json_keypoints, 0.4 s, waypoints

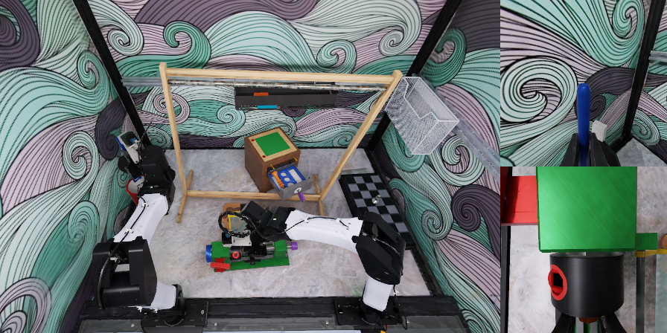R 178 86 85, -3 46 -89, 100 8 1, 18. L 400 466 345, 56 83 1, 83 -56 0, 9. Camera -128 68 888, 65 0 -76, -1 -100 0
{"right": {"points": [181.8, 31.0, 191.3, 158.9, 84.4, 84.6, 197.3, 87.6, 84.9]}, "left": {"points": [332.9, 366.5, 342.8, 412.0, 457.8, 344.6, 388.4, 473.8, 344.6]}}

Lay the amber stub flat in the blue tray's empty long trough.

{"right": {"points": [184.2, 3.7, 192.3, 163.4, 55.8, 85.0, 196.4, 58.5, 85.0]}, "left": {"points": [332.9, 366.5, 342.8, 408.5, 460.2, 344.6, 391.9, 471.4, 344.6]}}
